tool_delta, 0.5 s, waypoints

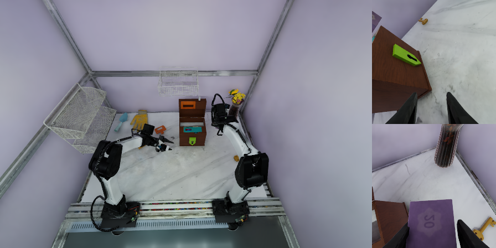R 233 682 556, 29 74 60, 91 -3 -41, 60. L -98 800 454, 89 46 0, -29 57 -77, 39. Camera 904, 0 78 63, 100 0 0

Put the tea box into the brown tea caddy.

R508353430530507472495 L500500500500500500501
